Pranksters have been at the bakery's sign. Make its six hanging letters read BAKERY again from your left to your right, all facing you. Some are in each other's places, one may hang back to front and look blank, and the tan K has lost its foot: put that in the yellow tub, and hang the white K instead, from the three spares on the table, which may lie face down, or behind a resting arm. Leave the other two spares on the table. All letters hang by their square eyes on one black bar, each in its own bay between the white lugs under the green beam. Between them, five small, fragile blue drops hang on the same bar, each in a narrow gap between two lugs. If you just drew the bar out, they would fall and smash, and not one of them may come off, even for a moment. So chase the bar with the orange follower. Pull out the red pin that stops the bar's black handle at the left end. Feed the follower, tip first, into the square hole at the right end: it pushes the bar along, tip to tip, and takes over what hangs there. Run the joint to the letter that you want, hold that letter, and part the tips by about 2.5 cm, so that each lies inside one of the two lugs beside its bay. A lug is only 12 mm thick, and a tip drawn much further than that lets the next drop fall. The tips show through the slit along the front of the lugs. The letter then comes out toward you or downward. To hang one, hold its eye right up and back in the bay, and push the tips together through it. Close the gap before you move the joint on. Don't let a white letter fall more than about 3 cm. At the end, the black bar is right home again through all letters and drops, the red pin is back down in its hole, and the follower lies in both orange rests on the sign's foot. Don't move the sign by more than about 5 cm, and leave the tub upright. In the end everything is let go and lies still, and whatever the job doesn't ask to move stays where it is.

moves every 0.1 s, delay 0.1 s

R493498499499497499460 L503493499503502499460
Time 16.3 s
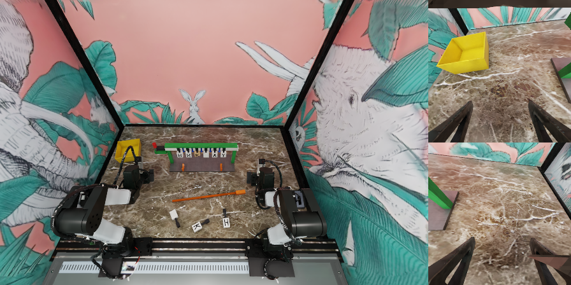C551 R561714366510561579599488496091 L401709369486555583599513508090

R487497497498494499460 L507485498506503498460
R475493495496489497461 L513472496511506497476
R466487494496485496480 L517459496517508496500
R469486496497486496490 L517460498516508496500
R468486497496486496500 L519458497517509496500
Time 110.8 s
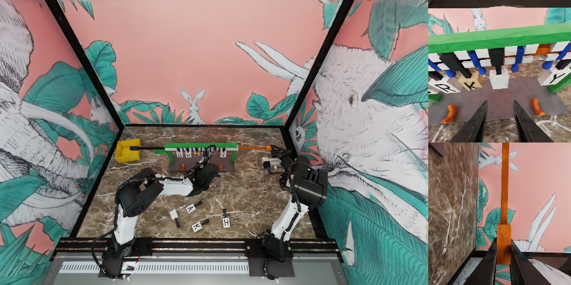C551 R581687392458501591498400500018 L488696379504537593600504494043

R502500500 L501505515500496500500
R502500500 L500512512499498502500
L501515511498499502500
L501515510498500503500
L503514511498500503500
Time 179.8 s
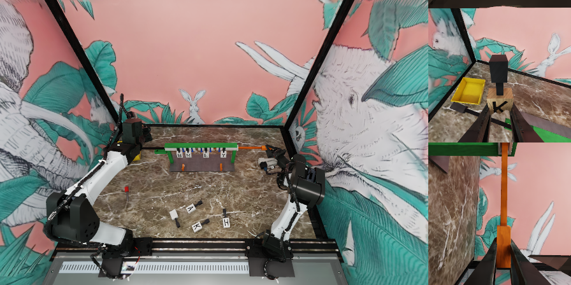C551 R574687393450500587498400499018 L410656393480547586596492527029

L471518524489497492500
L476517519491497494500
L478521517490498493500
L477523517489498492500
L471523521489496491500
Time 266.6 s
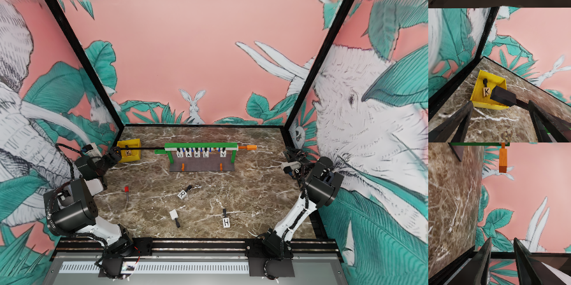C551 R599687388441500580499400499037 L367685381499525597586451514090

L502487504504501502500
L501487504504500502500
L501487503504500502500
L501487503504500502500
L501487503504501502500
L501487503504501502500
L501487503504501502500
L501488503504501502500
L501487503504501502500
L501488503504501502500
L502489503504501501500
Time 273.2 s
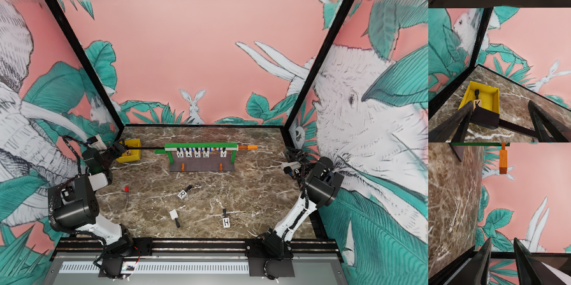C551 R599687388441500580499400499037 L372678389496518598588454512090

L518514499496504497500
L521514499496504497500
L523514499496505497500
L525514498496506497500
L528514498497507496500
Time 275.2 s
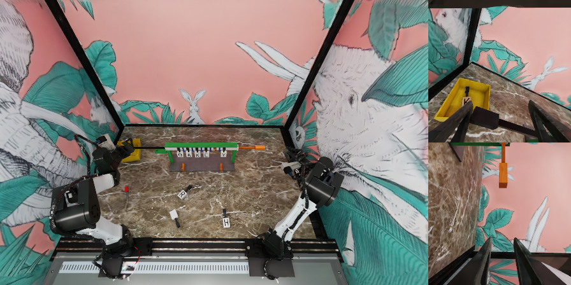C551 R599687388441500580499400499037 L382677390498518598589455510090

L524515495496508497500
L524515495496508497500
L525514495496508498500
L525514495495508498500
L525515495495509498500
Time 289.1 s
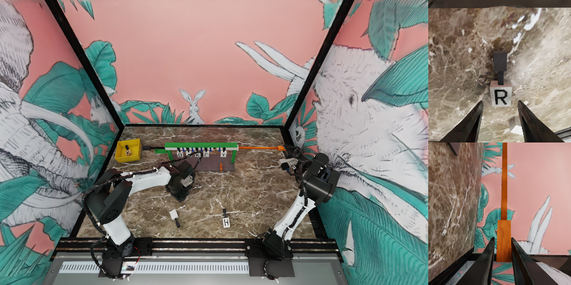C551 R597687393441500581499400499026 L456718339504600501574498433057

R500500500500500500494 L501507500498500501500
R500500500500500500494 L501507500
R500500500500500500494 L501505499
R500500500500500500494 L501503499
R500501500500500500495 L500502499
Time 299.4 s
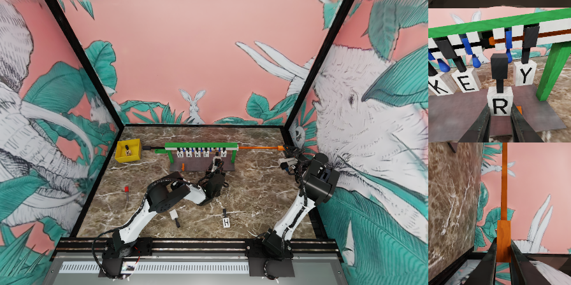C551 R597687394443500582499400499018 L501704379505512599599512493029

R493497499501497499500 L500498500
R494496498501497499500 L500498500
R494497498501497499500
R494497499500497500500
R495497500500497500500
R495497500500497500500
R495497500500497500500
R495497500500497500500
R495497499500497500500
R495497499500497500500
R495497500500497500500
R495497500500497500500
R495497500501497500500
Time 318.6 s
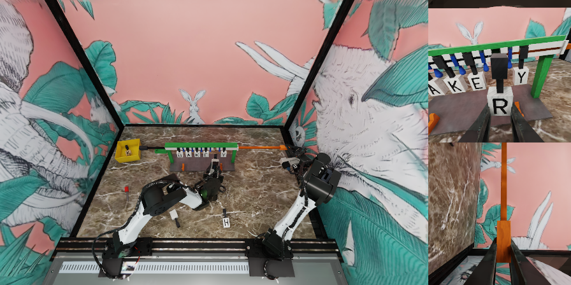C551 R600687394445500583499400499018 L499699373509507599599510490029

L500514512
L500514513499497501490
L499515514499497502490
L499517512499498502490
L499517511498498502490
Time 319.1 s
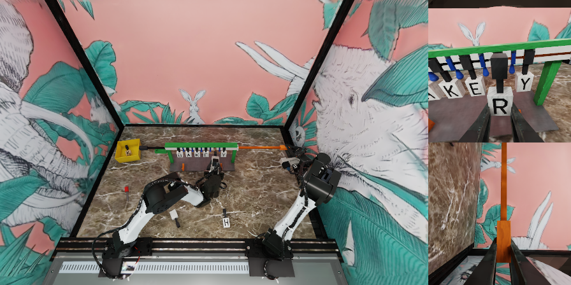C551 R600687394445500583499400499018 L499698377506506600599508493029

L499517511498498502490
L500516509499498502490
L500517506498499503490
L499518504498499504490
L499517503498499503490
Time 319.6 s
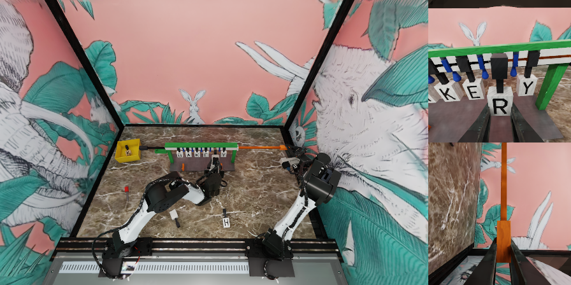C551 R600687394445500583499400499018 L500698379505505600600507495029

L499517503498499503490
L499517503498499503490
L499517503498499503490
L499517503498499503490
L498514503498499503490
L498508502
L499502502
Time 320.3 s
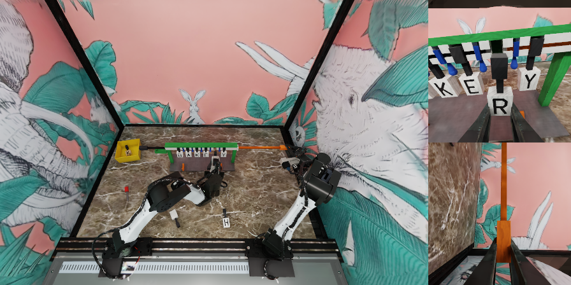C551 R600687394445500583499400499018 L499702380504507600599509495029

hold
hold
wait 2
L499501504
L499501506500499500490
L499502506
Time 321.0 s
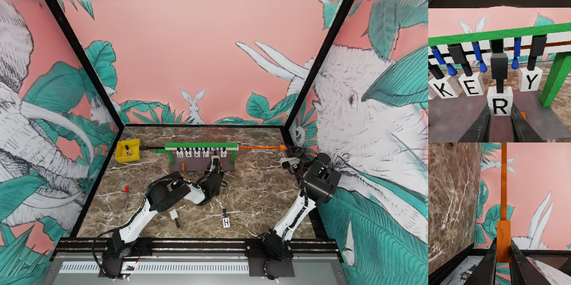C551 R600687394445500583499400499018 L499702381504507600599509496029

L500502506500499499490
L500502507
L501501506501499499490
L501500507
L501500507501499498490
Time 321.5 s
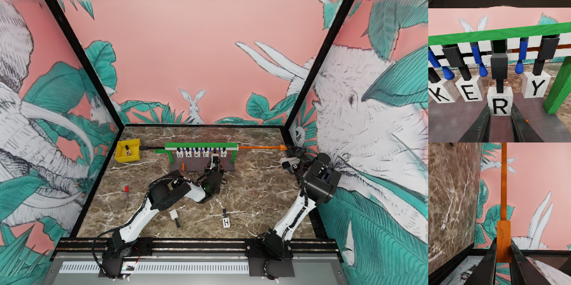C551 R600687394445500583499400499018 L499702383502506600600509498029

L501499505
L501498506
L501498506501499498490
L501498506
L501498506501499498490
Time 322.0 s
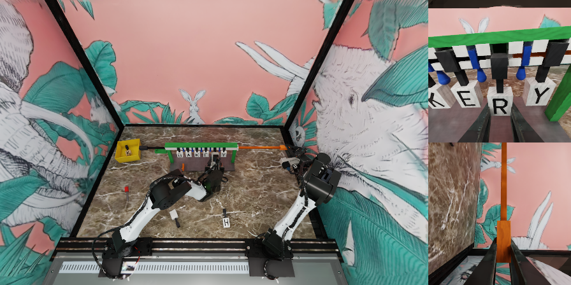C551 R600687394445500583499400499018 L499702386500505600600507499029

L501498506501500498490
L501498505
L501497504501500498490
L501496503
L501497503
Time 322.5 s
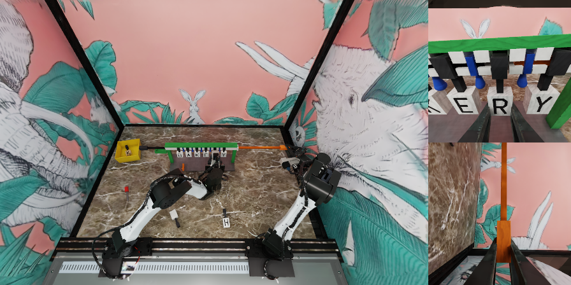C551 R600687394445500583499400499018 L500701388499504600600505500029

L501499502
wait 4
R493500500
R487500500
R488499500
R485498501
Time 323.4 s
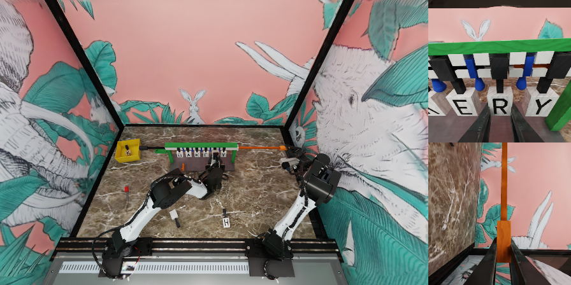C551 R600687394446500584499400499018 L500700388499503600600504501029

R481498501
R478498501
R476498501500497500500
R475498501500496499500
R472498501500494500500
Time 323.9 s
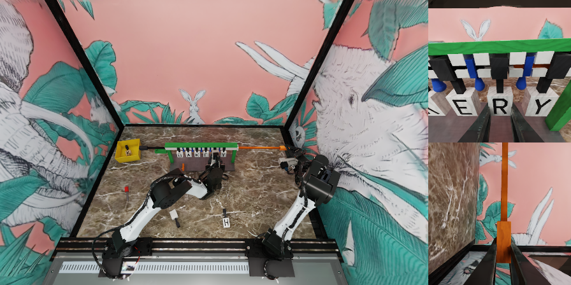C551 R600687394451499587499400498018 L500700388499503600600504501029

R469498500499493500500
R469498500499492500500
R470498499499491499500
R471498499499491499500
R473498497499491499500
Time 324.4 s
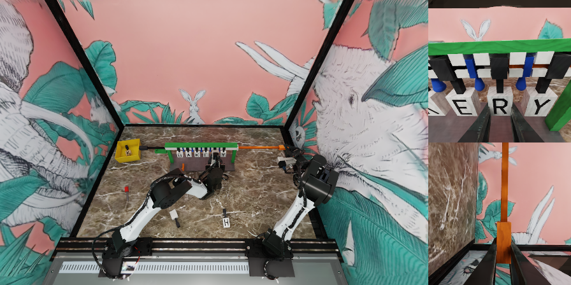C551 R599687394453499588499400498018 L500700388499503600600504501029

R473498497499491499500
R474498498500490499500
R475498498500490499500
R476498498500490499500
R476498498500491499500
R475498498500490499500
R476498498500490499500
R476498498500490499500
R476498498500491499500
R476498498500490499500
R476498498500490499500
R476498498500491499500
R476498498500490499500
R476498498500490499500
R476498498500490499500
R476498498500490499500
R476498498500491499500
R476498497500491499500
R476498498500491499500
R475498498500491500500
R475498498500491500500
R476498497500491499500
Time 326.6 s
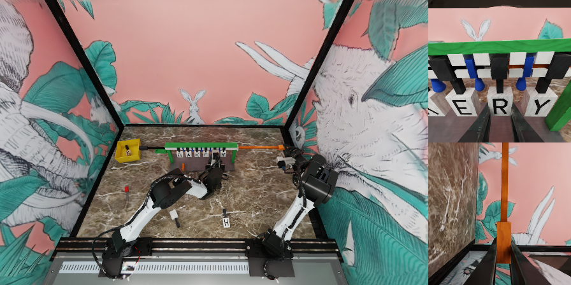C551 R598687395453499588499400499018 L500700388499503600600504501029

R477499497500491499500
R477499497500491499500
R477499497500491500500
R477498497500491499500
R477498497500491499500
R477499497500491500500
R474498497500491499500
R471498497500491499500
R470499497500491499500
R469499497500491500500
R468499497500490500500
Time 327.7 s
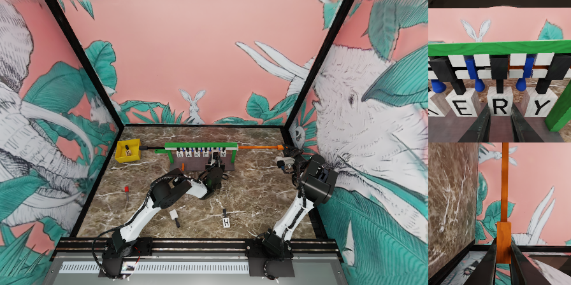C551 R597687395454499589499400499018 L500700389499503600600503501029

R468499497500490500500
R468499497499489500500
R469499497499489500500
R472499496499489499500
R474499495499489499500 L500501498
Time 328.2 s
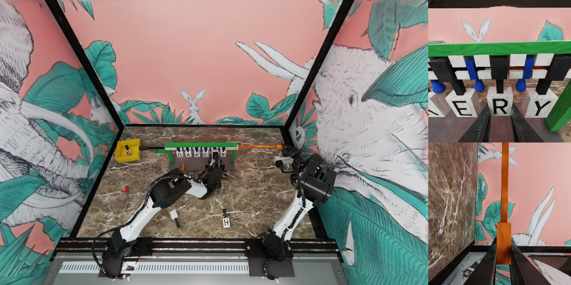C551 R596687395454499589499400498018 L499700389499503600600503501029

R474499495499489499500 L500501498
R474499495499489499500
R474499495500489499500 L500501498
R475499495500489499500
R474499495500489499500
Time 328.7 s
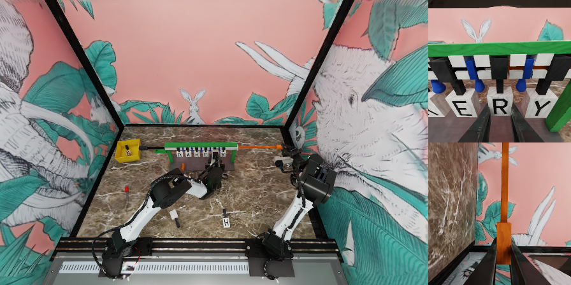C551 R596687395454499589499400499018 L499700389499503600600503501029

R475499495500489499500
R475499495500489499500
R475499495500489499500
R475499495500489499500
R475498495500489499500
R475499495500489499500
R475499495500489499500
R477499496500489499500 L500500499500500500514
R480499498500489499500 L500500499500500500513
R480499498500489499500 L500500499500500500512
R480499497500489499500 L501500498
R484499497500491499500 L502500498
R484499497500491499500 L502499498
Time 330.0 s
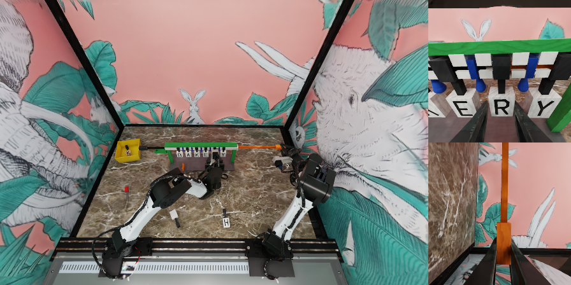C551 R594687395453499588499400499018 L499700389499503600600504501041

R484499497500491499500 L502499498
R484498497500491499500 L502499498
R484499497500491499500 L502499498
R484499497500491499500 L502499498
R484499497500491499500 L502499498
R484499497500491499500 L502499498
R484499497500491500500
R484499497500491500500
R484499497500491499500
R488499497500493500500 L499500490500501501500
R491499498500495500500 L500500481499503503500
R494500499500497500500 L497496468497506503540
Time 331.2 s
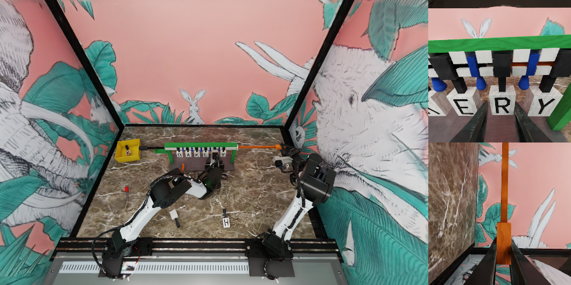C551 R594687395452500588499400499018 L498703387500505600600507500041

R497500500500498500500 L496484460498508502540
R497500499 L498476472500506498531
R498500500500499500520 L488473485501504494511
R498500500500499500520 L476476493500503492506
R502500501500501500512 L466478493499502492500
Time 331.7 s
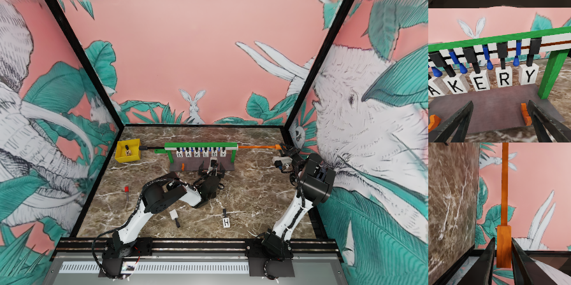C551 R591688395448500585499400499037 L494701375508510599599512491090

R510499501501504500500 L463473497499501490500
R513499501501506500500 L463472499500502488500
R513499501501506500500 L463475498499503488500
R513499501501506499500 L473482498499503490500
R513499501501506499500 L474482498499503490500
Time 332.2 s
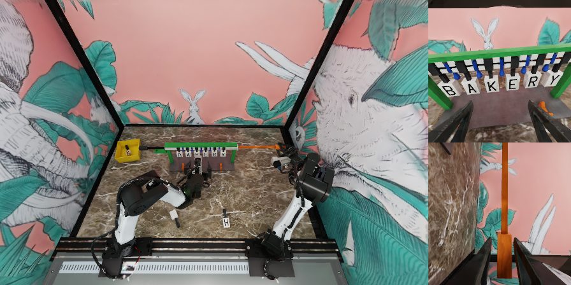C551 R590688395447500585500400500037 L476693373508512599600504492090

R514499501501506499500 L472484497498503491500
R513499501501506499500 L463484496498503491500
R513499501501506499500 L471486498499502492500
R516499497501506499500 L472487498498503492500
R519499493501506499500 L472489496497504492500
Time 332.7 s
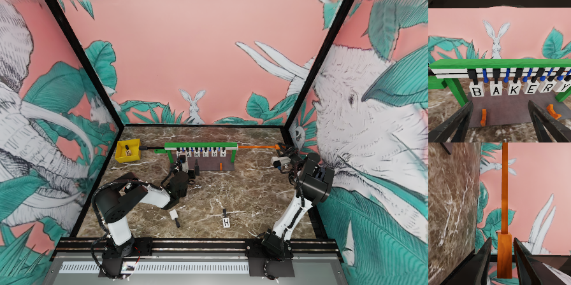C551 R590688395447500585500400500037 L464688372510514599599497491090

R521498489501506499500 L463488495497503491500
R520496491502506499500 L472489497498503492500
R522494489503507498500 L474491496497504491500
R521492488503507498500 L472494495496504492500
R521491485503507498500 L464493493496504491500
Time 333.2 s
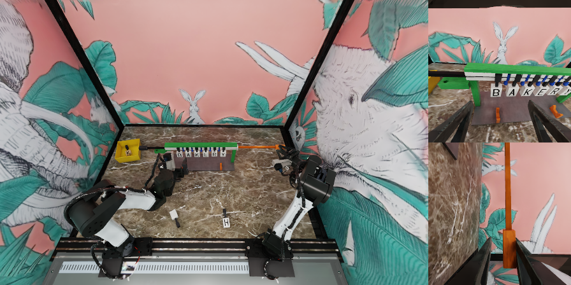C551 R591690392446501584501400502037 L450684371512516598599488490090

R521491487503507498500 L474493495497504492500
R512491490503509498500 L476495495496505491500
R502490493503511498500 L474498494495505491500
R495490494502513498500 L465497493495504490500
R499490498503512498500 L475497494496504491500
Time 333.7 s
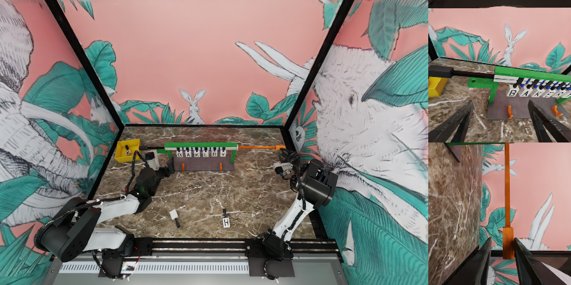C551 R590690386449501586502400503038 L432681369513518597597477492090

R492488502504515497500 L478498495496506491500
R488486503505518496500 L475501496495507490500
R482484502505520495500 L468499496495506488500
R483480504507521494500 L468497498496506487500
R488480506508523494500 L472497500496508486500
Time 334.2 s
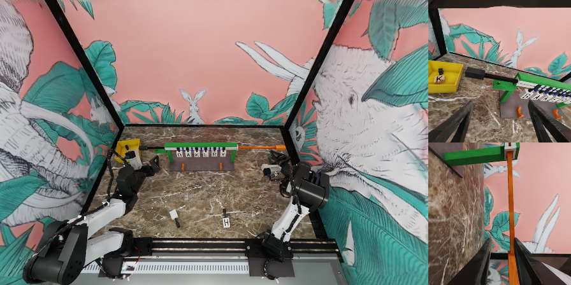C551 R575691384455505589503400506038 L415679368514521597594465494090

R496482506508522494500 L479498502497509487500
R504482512508520494500 L489494513499509489500
R511480517508518495500 L499490523501508492500
R514480519508516495500 L501488528503507494500
R515479516508514495500 L499483522505504496500
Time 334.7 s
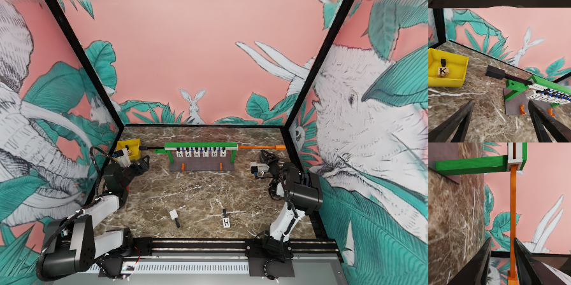C551 R567692385465506593501400507038 L407684371520527594589454494090

R517479517508512496500 L498481520507502498500
R517481517508511496500 L499480520508502499500
R517482517507509497500 L499481520507501499500
R516485516507509497500 L499482519507501499500
R516489514505508497500 L499481517507501500500
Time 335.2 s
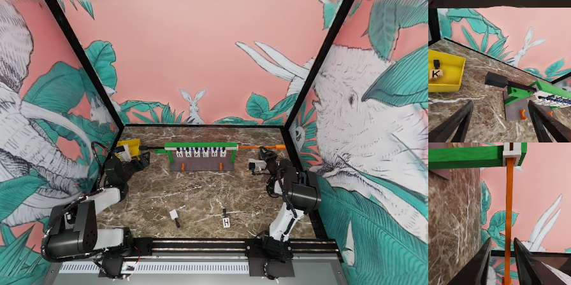C551 R566689389468504595500400504038 L407684376522527594588452493090

R515491512504508498500 L499482515507501500500
R515490513505508497500 L499483515507501500500
R515490514505508497500 L499483515507501500500
R516491513505508497500 L499483515507500500500
R516491510505508498500 L500482512507501500500
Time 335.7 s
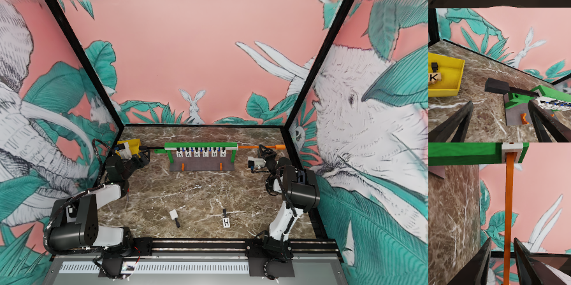C551 R565689392469504595500400504038 L406684380522527594587452493090

R517491508505508498500 L500482510506501500500
R517490508505508498500 L500483509506500500500
R516489508505508498500 L500483508506500500500
R516488508505508498500 L500485507505500500500
R516488508505508498500 L499485507505500500500
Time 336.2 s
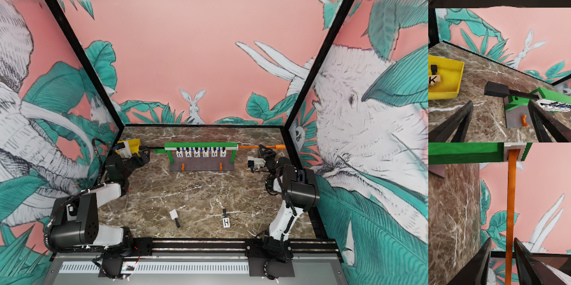C551 R565689392469504595500400504038 L406684381522526594588452493090

R517488508505507498500 L499485507505500500500
R517488507505507498500 L499485507505500500500
R517488507506507497500 L499485507505500500500
R517488507505507498500 L500485507505500500500
R516488507506507498500 L500487506505500500500
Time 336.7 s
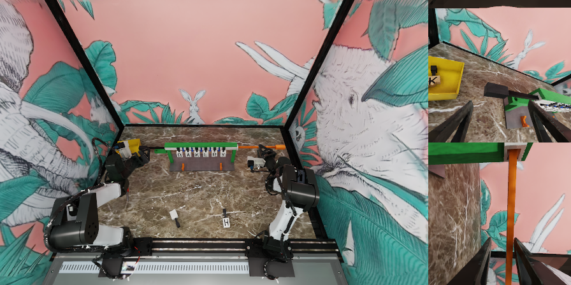C551 R565690392469505595500400505038 L406682381522525594588452492090

R517488507506507497500 L500492504504500499500
R517488507506507497500 L499494503
R517488507506507498500 L500495503
R517488507506507498500 L501496502
R517488507506507498500 L501497502
